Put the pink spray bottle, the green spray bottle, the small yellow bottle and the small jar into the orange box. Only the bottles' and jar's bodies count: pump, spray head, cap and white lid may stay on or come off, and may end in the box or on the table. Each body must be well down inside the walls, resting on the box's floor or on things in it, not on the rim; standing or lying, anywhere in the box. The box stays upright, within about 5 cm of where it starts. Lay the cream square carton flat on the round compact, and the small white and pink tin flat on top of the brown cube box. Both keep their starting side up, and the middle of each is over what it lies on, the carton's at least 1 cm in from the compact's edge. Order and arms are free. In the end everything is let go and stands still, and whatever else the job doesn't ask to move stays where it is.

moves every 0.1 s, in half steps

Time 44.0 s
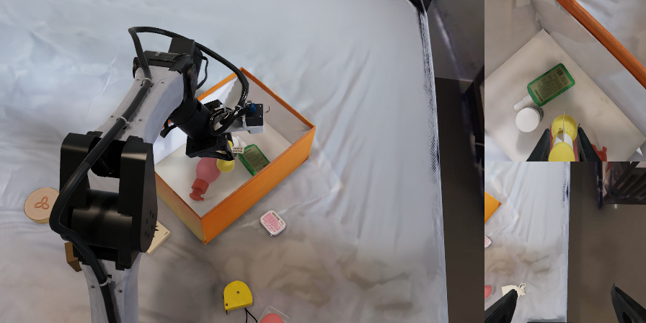C558 R593627310508587548599499486092 L497683365550587503497504400024

L525568481493512486490
L515562477488506491490
L510568472484504495490
L514554473482504495490
L519538475484502495490
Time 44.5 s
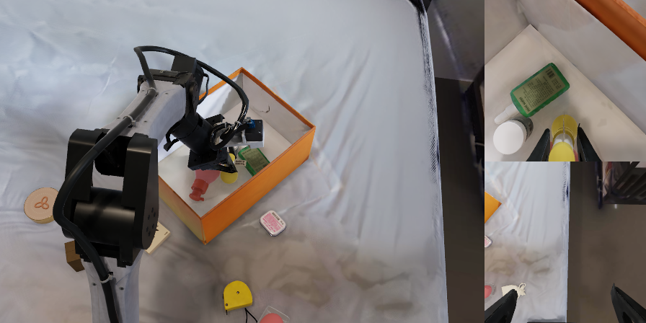C558 R593627310508587548599499486092 L498690363552585500494503400024

L519534477486502495490
L517532477486502495490
L517532477486500495490
L517530477486500495490
L515530477486500495490
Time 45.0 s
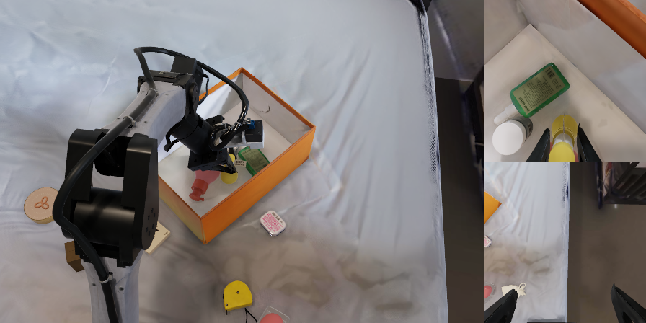C558 R593627310508587548599499486092 L498690363552585500494504400024

L515530477484502495490
L515532479484502495490
L517530479484502495490
L508510492494500498506
L502488508504500498500
L502490506504500500520
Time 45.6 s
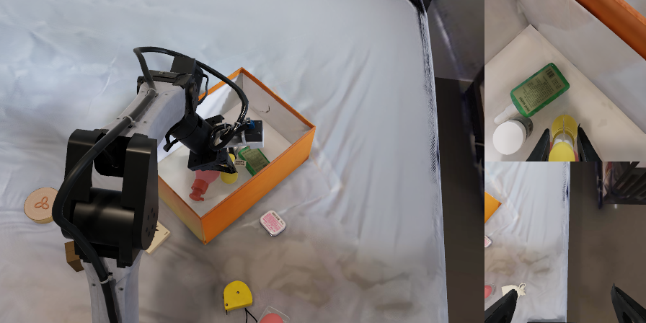C558 R593627310508587548599499486092 L498690363552586501494504400028

L506492504502500500520
L506490502502500498511
L512488501502502494500
L514486501502502492500
L514486499500502492500
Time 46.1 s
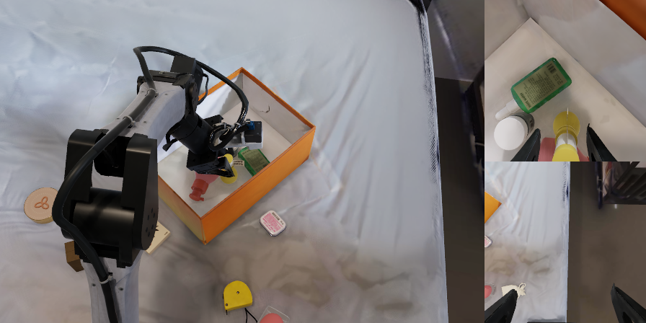C558 R593627310508587548599499486092 L497691363550587501494505400043

L518470499500502492500
L522454499502502492500
L524418501508506496500
L524382507514510499500
L532348498526524507500
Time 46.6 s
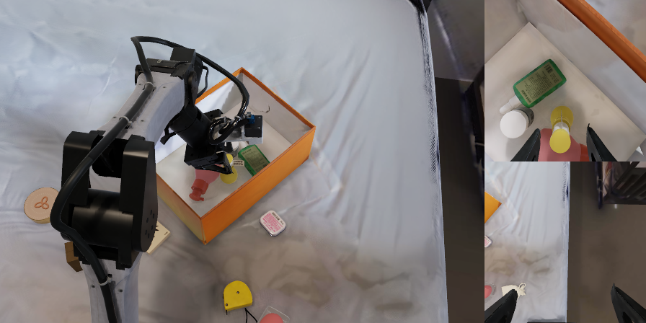C558 R593627310508587548599499486092 L496683362547588499493503400043

L545334484533538516500
L563368455533546522500
L571406440531550524500
L577476416522554531525
L579524408520556535525
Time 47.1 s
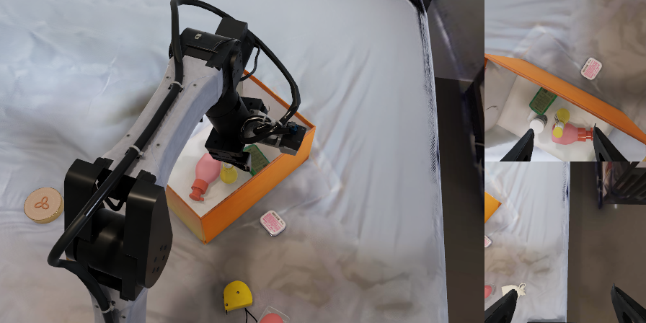C558 R593627310508587548599499486092 L509665350530595502460515409062

L565582409516560541512
L551618419512562545500
L525628443506554542500
L512624461502548538500
L503610478498534528500
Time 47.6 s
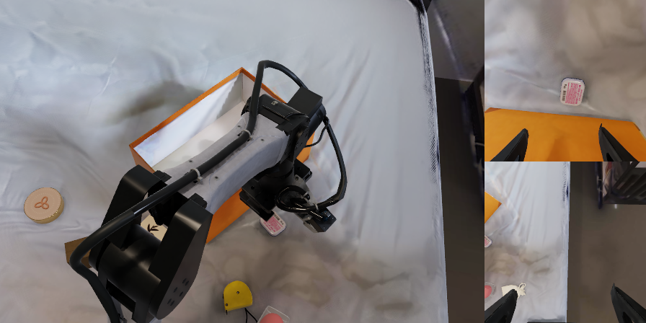C558 R593627310508587548599499486092 L518686338506600505428508431068

L497598480493524522500
L495566484493516512500
L499546490494510506500
L503532488492506504500
L505526488492504502500
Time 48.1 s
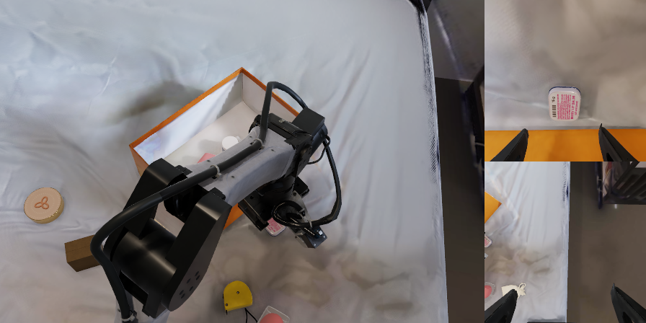C558 R593627310508587548599499486092 L516695338500600505422503437068

L507524486490504501500
L507522486490504499500
L507522484490502499500
L509520484492502500500
L509522484492502500500
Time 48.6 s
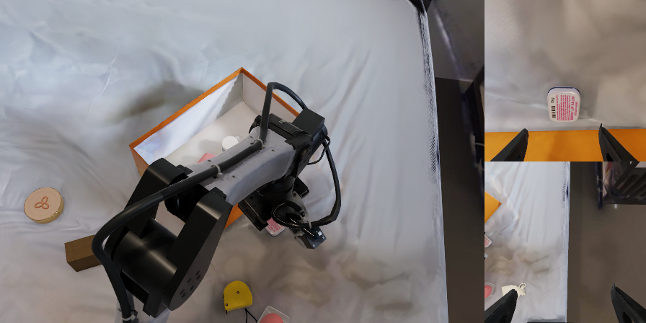C558 R593627310508587548599499486092 L516695338499600505422503438068

L509520484490502499500
L507520484490500499500
L509520484490502499500
L509520484490502499500
L509520484490502499500
L509520484490502499500
L509520484490502499500
L509516486492500500500
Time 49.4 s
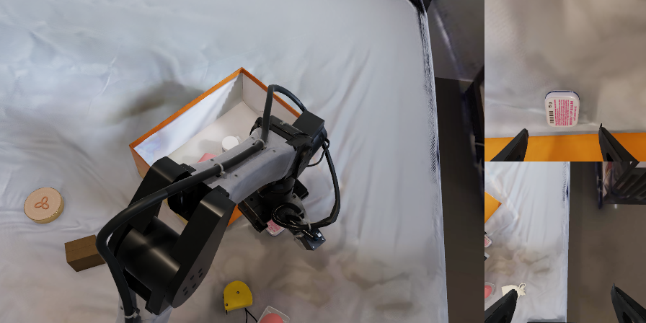C558 R593627310508587548599499486092 L516697337499600503421501438068

L509508490
L508500494
L508500494
L508500496
L508500496
L508500494
L508500496
L508498496
L508498496
L508500496
L508504496
L508510498498502498500
L506514498
L506516498498504498500
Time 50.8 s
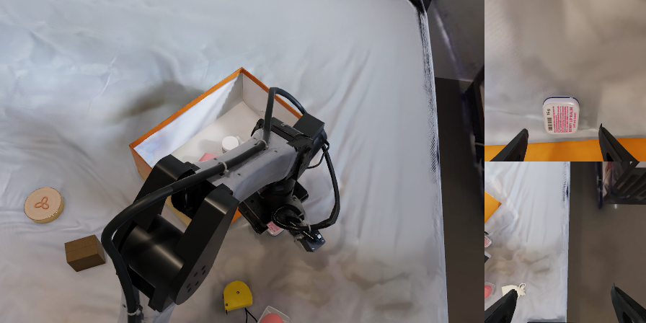C558 R593627310508587548599499486092 L516698337499600502421500438068

L504518498
L502518496498504498500
L500522496
L502522496496504500500
L502520494
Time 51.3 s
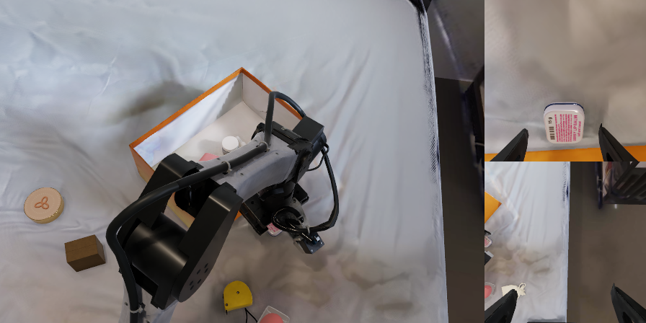C558 R593627310508587548599499486092 L516702338499600502420501440068

L502520494
L502520496
L500518494
L497518490
L497516486494502502500
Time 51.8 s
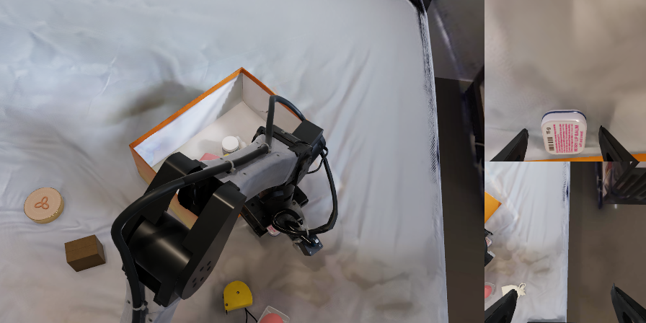C558 R593627310508587548599499486092 L516704338499600502419500441068

L500500500500500500500
hold
L500498500
L500496500
L500494500
L502494500
L502494500500500500460
L502494502500500500460
L502494502502500498467
L504496502502500498478
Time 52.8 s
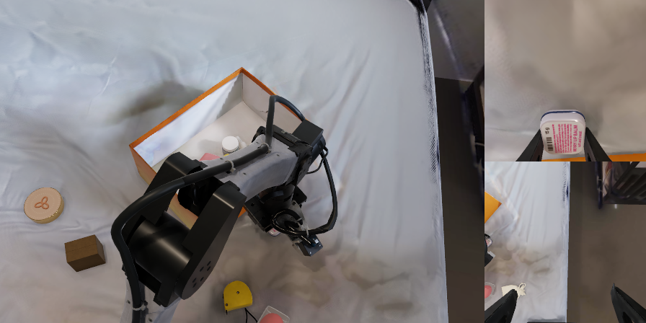C558 R593627310508587548599499486092 L516704338499600502419500441037

L504496502500500500479
L502496500500500500479
L504494502
L504494502
L502494502
L502494504
L502496502
L504496502
L504496502
L504494502
L502494502
L502496502
L502496502
L504496502
L504496502
L504494502
L502496502
L502496502
L502494502
L502494502
L504496502
L504496502
L504494502
L502494502
L502494504
L502494502
L504494502
L505472510504500496490
L505450520506500494490
L507414520508500494490
L513382527511500491490
L513344525513498491490
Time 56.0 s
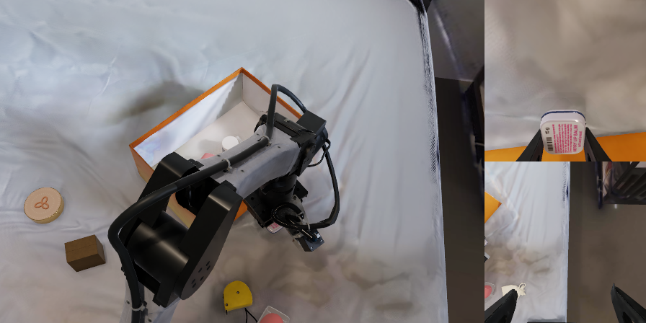C558 R593627310508587548599499486092 L515696337496600498419495442037

L513316525517498489490
L495316520519486487490
L475332515519474487490
L426370500515458489490
L392398492513446491490
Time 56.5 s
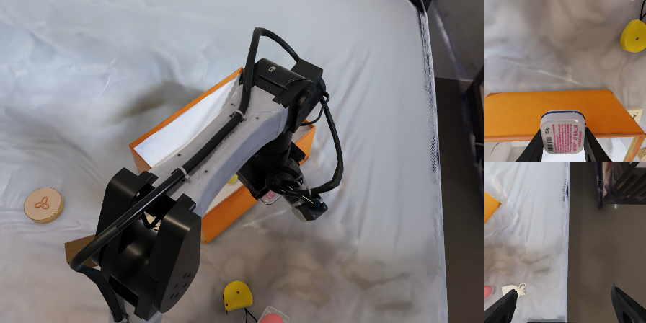C558 R593627310508587548599499486092 L509668338499600502426500433037

L357432476510436495490
L344462465506432496490
L340490461504430496490
L340504463504430496490
L342516461504430498490
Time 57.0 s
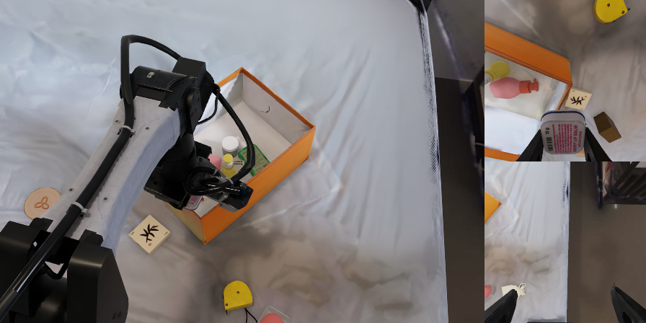C558 R593627310508587548599499486092 L475666331498600501463500407037

L346522461504432498490
L350528462504434498490
L352534462504436498490
L360540462504442498490
L368544461504448500490
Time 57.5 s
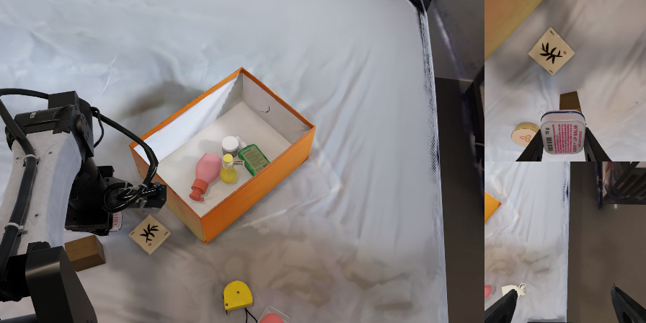C558 R593627310508587548599499486092 L442676324498600499510500401037

L396542466504460500490
L419540471502472500490
L457540484502484498490
L482542491500494498490
L502534494
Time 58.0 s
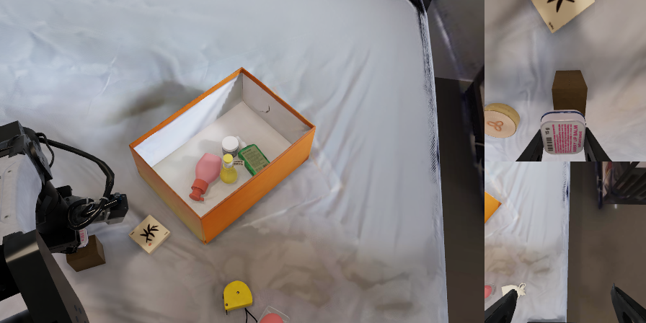C558 R593627310508587548599499486092 L429685321497600501527501404037

L506524498
L506514500
L504506500
L504502498
L504502500
L504502500
L504502500
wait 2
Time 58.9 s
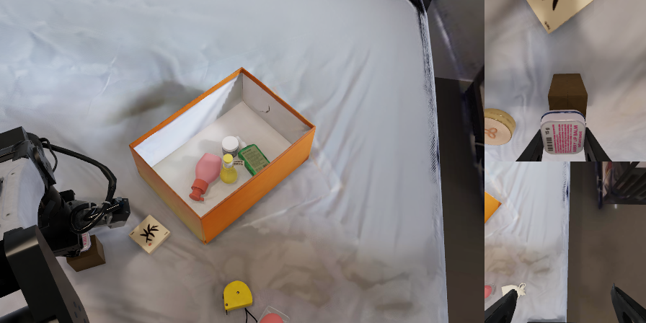C558 R593627310508587548599499486092 L429687320498600500527501404037

hold
hold
hold
hold
hold
L500504500
